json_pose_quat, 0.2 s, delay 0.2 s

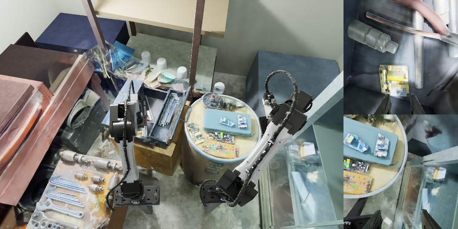R 191 -352 437, 42 -21 -89, 3 -97 24, 48. L 395 219 82, 7 2 -100, 1 -100 -2, 25. Camera -184 31 1135, 53 0 -85, -3 -100 -1
{"right": {"position": [0.191, -0.352, 0.437], "rotation": [0.116, 0.970, 0.040, 0.210], "gripper": 0.048}, "left": {"position": [0.395, 0.219, 0.082], "rotation": [0.008, -0.999, -0.005, -0.034], "gripper": 0.025}}

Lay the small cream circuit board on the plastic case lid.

{"right": {"position": [0.191, -0.351, 0.437], "rotation": [0.115, 0.970, 0.040, 0.210]}, "left": {"position": [0.389, 0.223, 0.078], "rotation": [0.012, -0.999, 0.004, -0.030]}}
